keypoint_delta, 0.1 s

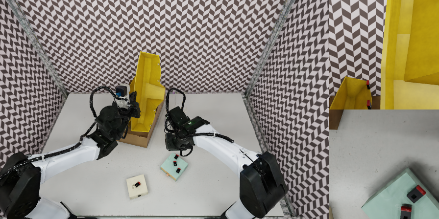R 31 730 406, -26 93 25, 96 23 14, 28. L -124 547 540, 28 -6 96, 96 -3 -28, 3. Camera 870, 0 77 64, 100 0 0

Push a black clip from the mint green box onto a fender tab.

R491526486529517477540506475 L472471474508450486517449486
